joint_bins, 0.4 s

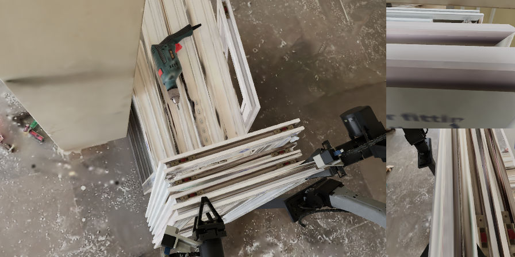R joints 7 62 72 -92 -49 -66, 137 -166 871, 0 76 -65, 97 -15 -18, 35. L joints -77 36 34 -20 -55 -112, 184 137 862, 92 -32 -21, 23 0 97, 51. Camera 255 335 1611, 14 -32 -94, -43 -87 24

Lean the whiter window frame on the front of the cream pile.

129 125 127 137 143 133 0 127 121 127 120 137 121 26
